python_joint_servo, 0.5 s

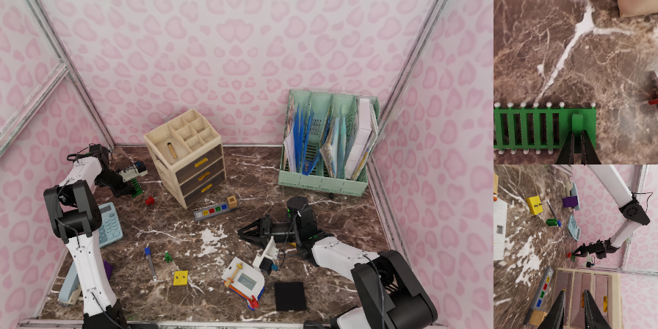R joints 25 84 33 23 -59 -109, 243 -35 164, 5 97 -24, 11 24 97, 22. L joints 19 141 116 -59 19 72, 490 411 19, 20 -28 -94, -82 -58 0, 9. Camera -103 -57 912, 63 2 -77, 1 -100 -1
right.servo_j([0.439, 1.467, 0.570, 0.402, -1.032, -1.910])
right.gripper.move(0.022)
left.servo_j([0.331, 2.462, 2.031, -1.030, 0.332, 1.258])
left.gripper.move(0.009)

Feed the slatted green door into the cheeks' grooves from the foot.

right.servo_j([0.553, 1.577, 0.605, 0.542, -0.941, -1.828])
right.gripper.move(0.029)
left.servo_j([0.331, 2.441, 2.090, -1.110, 0.331, 1.258])
left.gripper.move(0.000)
